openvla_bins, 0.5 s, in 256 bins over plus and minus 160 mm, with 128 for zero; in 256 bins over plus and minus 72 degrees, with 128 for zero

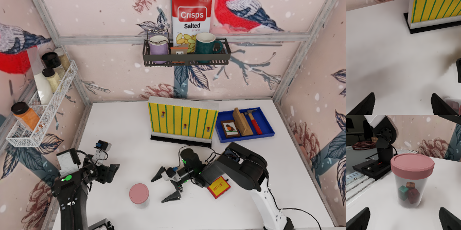R -59 311 827, -86 46 -21, -49 -67 56, 95. L -253 192 796, 31 -9 95, 91 30 -27, 78. Camera 888, -1 -65 -76

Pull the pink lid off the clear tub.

129 127 128 128 128 128 255 128 128 128 128 128 128 209
